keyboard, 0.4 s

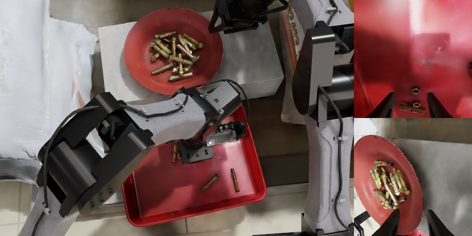R 87 738 480, -50 86 -2, 83 49 25, 38. L 26 877 248, 0 100 2, 22 2 -98, 45. Camera 907, -1 94 34, 100 1 0

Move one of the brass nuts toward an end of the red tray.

R> d1 L> x1
